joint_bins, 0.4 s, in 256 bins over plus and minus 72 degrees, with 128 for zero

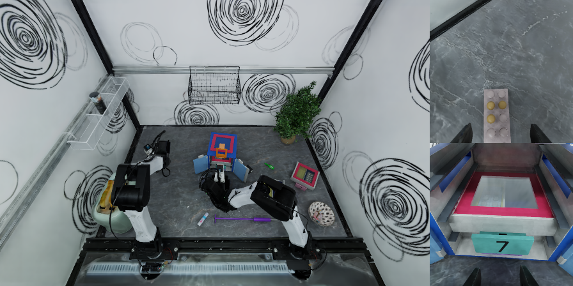R joints 59 123 60 23 58 34, 355 21 50, 94 -7 -33, -7 -100 0, 37. L joints -2 105 60 -15 -29 -41, 418 384 49, 42 49 -77, 76 -65 0, 52. Camera -126 52 888, 64 0 -77, 0 -100 1

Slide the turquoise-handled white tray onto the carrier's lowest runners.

124 130 131 131 125 123 97 128 128 128 128 128 128 139
